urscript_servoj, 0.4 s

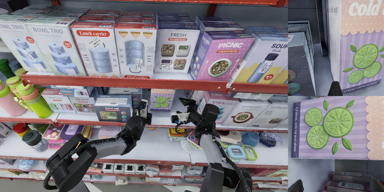R joints -14 82 49 15 -44 -95, 422 -214 440, 83 51 -22, 25 0 97, 87. L joints -41 98 48 50 -25 0, 415 -35 431, 96 -27 0, -27 -96 0, 0. Camera -62 -31 1005, 70 2 -72, 4 -100 2
servoj([-0.2420, 1.4274, 0.8622, 0.2533, -0.7701, -1.6599]) # right
rq_move(16) # right
servoj([-0.7076, 1.7157, 0.8398, 0.8752, -0.4335, 0.0007]) # left
rq_move(255) # left

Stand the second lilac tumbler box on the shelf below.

servoj([-0.2415, 1.4288, 0.8550, 0.2472, -0.7671, -1.6545]) # right
rq_move(13) # right
servoj([-0.7100, 1.7124, 0.8384, 0.8479, -0.4358, -0.0028]) # left
rq_move(254) # left
